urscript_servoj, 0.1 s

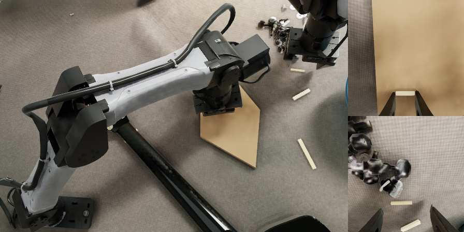R joints 29 130 104 -65 1 39, 377 -189 30, -2 -2 -100, -17 -99 2, 61. L joints -56 139 117 -71 0 -67, 255 18 29, -1 3 -100, 18 -98 -3, 24. Camera 8 -6 706, 32 17 -93, 7 -98 -16
servoj([0.5127, 2.2761, 1.8123, -1.1371, 0.0155, 0.6796]) # right
rq_move(85) # right
servoj([-0.9821, 2.4218, 2.0505, -1.2412, 0.0007, -1.1615]) # left
rq_move(189) # left

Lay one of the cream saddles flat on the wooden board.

servoj([-0.9844, 2.4131, 2.0483, -1.2332, 0.0095, -1.1566]) # left
rq_move(137) # left
